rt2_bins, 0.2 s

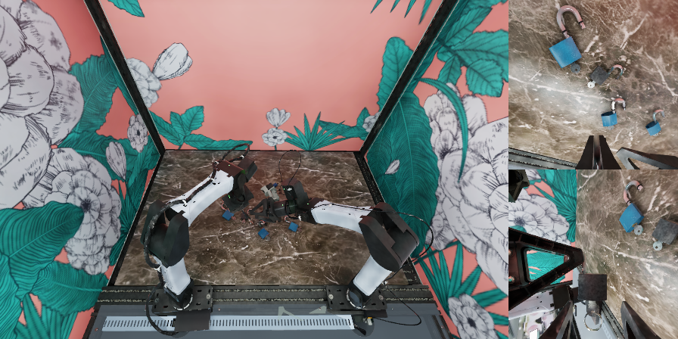R 265 49 139, 0 90 -43, 8 -43 -90, 46. L 292 108 146, 9 -8 -99, 55 -83 11, 4. Camera -122 62 875, 64 -1 -77, -1 -100 1

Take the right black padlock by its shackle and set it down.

0 119 108 133 128 128 128 125 128 128 128 128 128 128 255
